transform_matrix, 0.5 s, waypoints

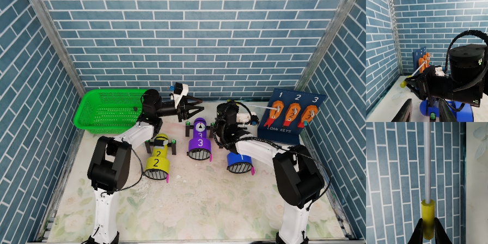R 529 -170 215, 92 -34 -17, -17 3 -98, 16. L 459 -24 286, 7 -99 8, -100 -7 -1, 33. Camera -106 45 886, 63 0 -78, -1 -100 0
right matrix: -0.344 -0.171 0.923 0.529 -0.939 0.034 -0.343 -0.170 0.027 -0.985 -0.172 0.215; gripper: 0.016
left matrix: -0.011 -0.998 0.068 0.459 0.084 -0.069 -0.994 -0.024 0.996 -0.005 0.084 0.286; gripper: 0.033

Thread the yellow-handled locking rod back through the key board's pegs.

right matrix: -0.339 -0.173 0.925 0.527 -0.940 0.034 -0.339 -0.190 0.027 -0.984 -0.174 0.213; gripper: 0.000
left matrix: -0.010 -0.997 0.076 0.460 0.085 -0.076 -0.993 -0.024 0.996 -0.004 0.085 0.285
